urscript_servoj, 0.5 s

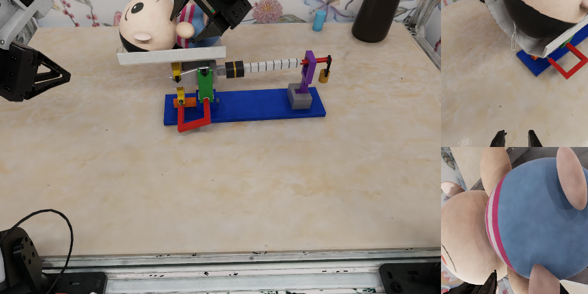R joints 42 114 112 -51 -17 73, 348 79 231, 24 61 -75, -33 -68 -66, 43. L joints 15 57 50 -47 35 38, 269 277 200, 62 -42 -66, -57 -82 -1, 21. Camera -111 36 481, 63 -1 -77, -2 -100 -1
servoj([0.7381, 1.9842, 1.9619, -0.8895, -0.3026, 1.2724]) # right
rq_move(137) # right
servoj([0.2631, 0.9951, 0.8780, -0.8175, 0.6165, 0.6597]) # left
rq_move(197) # left

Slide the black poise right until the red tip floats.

servoj([0.7335, 1.7608, 1.8623, -1.0001, -0.1839, 1.1859]) # right
rq_move(138) # right
rq_move(196) # left
